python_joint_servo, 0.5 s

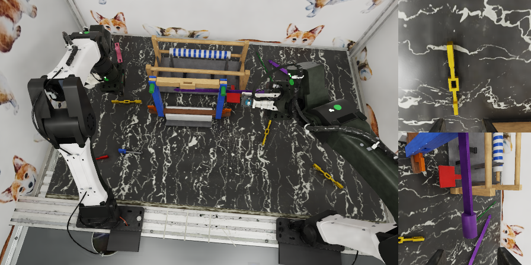R joints 30 79 66 -32 1 -72, 357 -136 214, 65 29 -70, 73 1 68, 45. L joints 6 123 102 -66 6 -86, 428 348 75, 7 -8 -99, 99 8 6, 34. Camera -33 35 801, 40 3 -92, 8 -100 1
right.servo_j([0.515, 1.377, 1.150, -0.550, 0.022, -1.260])
right.gripper.move(0.045)
left.servo_j([0.110, 2.149, 1.787, -1.146, 0.111, -1.508])
left.gripper.move(0.034)

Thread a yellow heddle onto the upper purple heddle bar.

right.gripper.move(0.046)
left.servo_j([0.114, 2.177, 1.792, -1.182, 0.113, -1.513])
left.gripper.move(0.035)
